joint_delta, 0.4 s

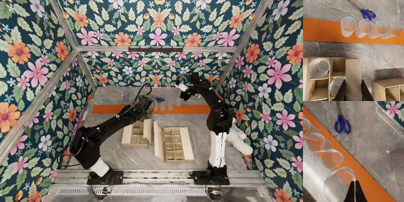R joints 8 127 119 -58 -18 -35, 515 -186 143, 34 36 -87, 72 -69 -1, 3. L joints -38 91 72 -36 -10 -38, 346 76 165, 55 -19 -81, -1 -97 22, 20. Camera -125 41 883, 63 0 -78, 0 -100 0

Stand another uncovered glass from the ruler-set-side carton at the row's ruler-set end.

R499514407617500500497 L390664730234251478498
